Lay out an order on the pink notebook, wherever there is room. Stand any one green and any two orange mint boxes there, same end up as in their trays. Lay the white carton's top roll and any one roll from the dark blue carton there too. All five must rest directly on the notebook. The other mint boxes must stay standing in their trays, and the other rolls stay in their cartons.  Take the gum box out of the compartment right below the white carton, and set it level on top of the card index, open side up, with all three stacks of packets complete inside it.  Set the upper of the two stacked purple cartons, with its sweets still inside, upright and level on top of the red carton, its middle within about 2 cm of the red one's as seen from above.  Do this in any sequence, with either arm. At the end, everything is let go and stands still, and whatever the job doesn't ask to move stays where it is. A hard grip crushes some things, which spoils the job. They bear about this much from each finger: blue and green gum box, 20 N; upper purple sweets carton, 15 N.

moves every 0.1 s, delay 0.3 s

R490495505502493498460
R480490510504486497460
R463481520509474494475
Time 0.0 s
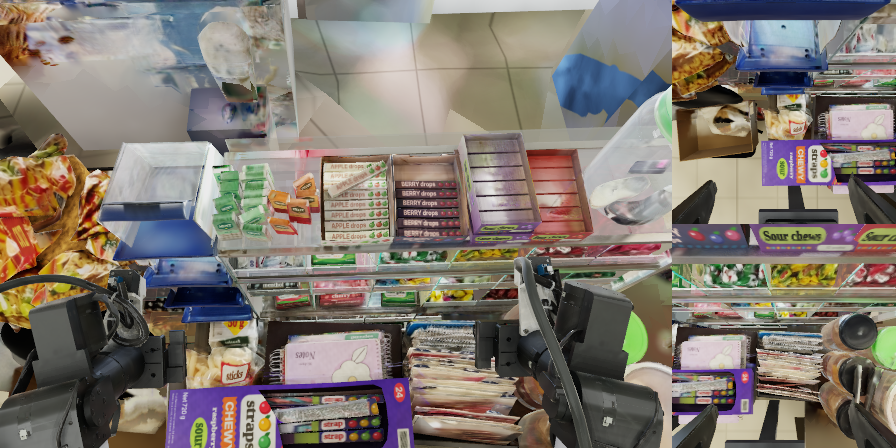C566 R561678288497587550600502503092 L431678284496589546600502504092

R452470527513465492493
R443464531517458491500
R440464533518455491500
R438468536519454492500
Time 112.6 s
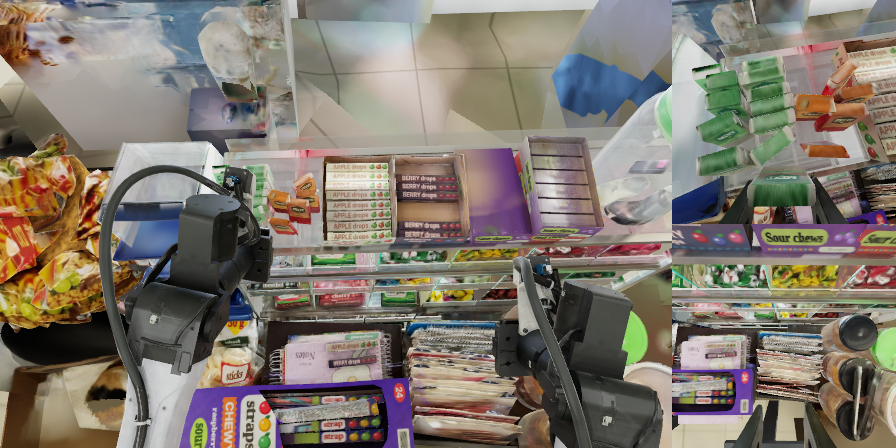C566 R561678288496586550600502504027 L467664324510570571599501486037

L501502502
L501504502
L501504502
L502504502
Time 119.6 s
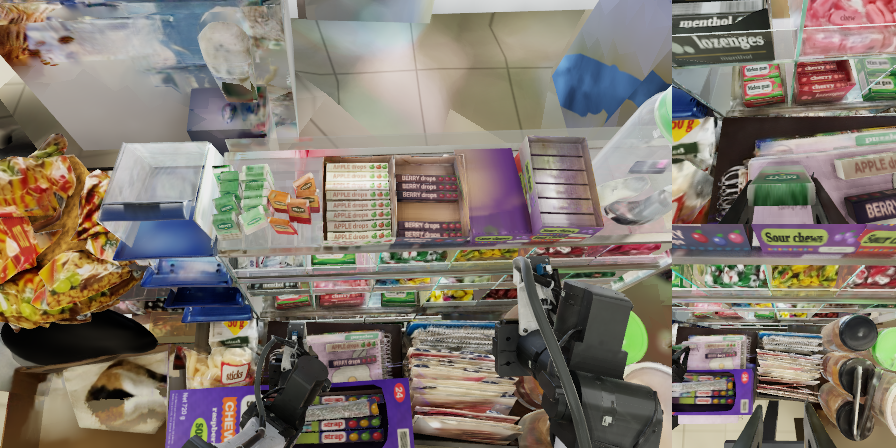C566 R561678288496586550600502504027 L479756296502570572600500497037

L500500500500500500521
L500500500500500500521
L500500500500500500511
hold
hold
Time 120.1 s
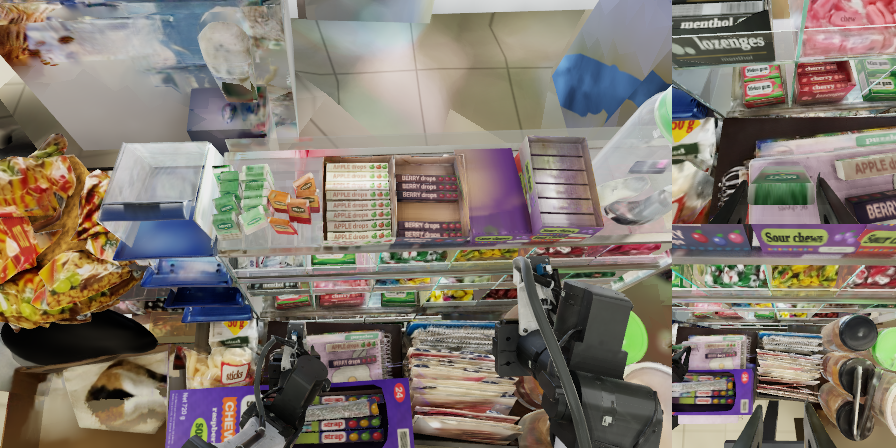C566 R561678288496586550600502504027 L479756296502570572600500497051

hold
L501493501502500499500
L501486502504500498500
L502479503506500496500
L504470505508500495500
L504464505507500496500
L503461502504500497500
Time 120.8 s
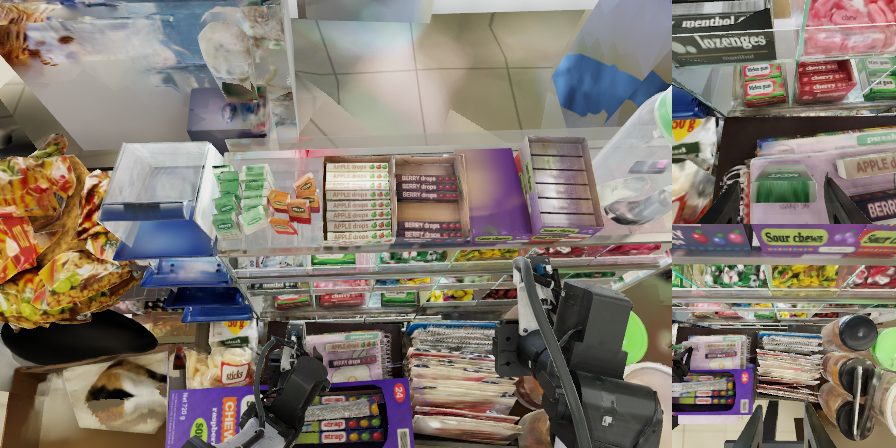C566 R561678288496586550600502504027 L478755296502569572600500497057

L503448501504500497500
L507432506506500496500
L510417513507500495495
L510414516505500496495
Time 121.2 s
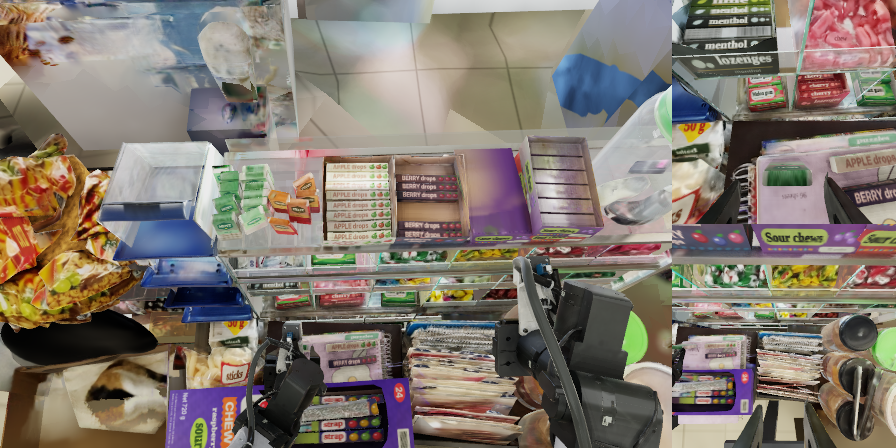C566 R561678288496586550600502504027 L477748294501570572600501498057

L508413517504500497494
L506414519503500498500
L504413518503500498500
L504413517503501497500
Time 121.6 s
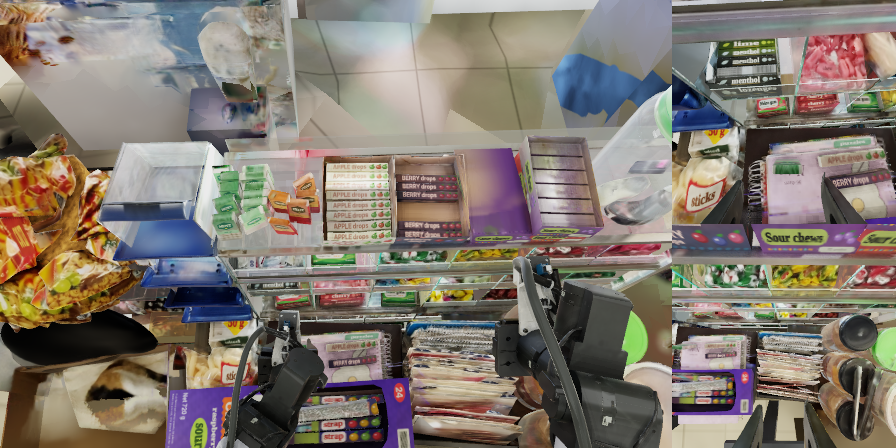C566 R561678288496586550600502504027 L478729295500570571600502498052

L503417515504501497500
L503422514503502497500
L503426512502503497500
L503425511502503496500
